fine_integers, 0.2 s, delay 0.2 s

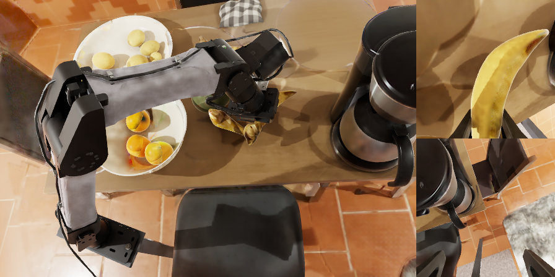R 282 -354 324, 49 0 -87, 2 -100 1, 92. L 370 13 75, 17 -25 -95, 1 -97 25, 29. Camera 45 -75 689, 35 29 -89, 33 -93 -17
28194,-35370,32419,30358,285,7963,9200,36979,1283,7543,28753,462,2436,2880

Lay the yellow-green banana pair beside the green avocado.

28200,-35366,32442,30353,292,7980,9200,37543,3160,3136,29503,548,2090,2642
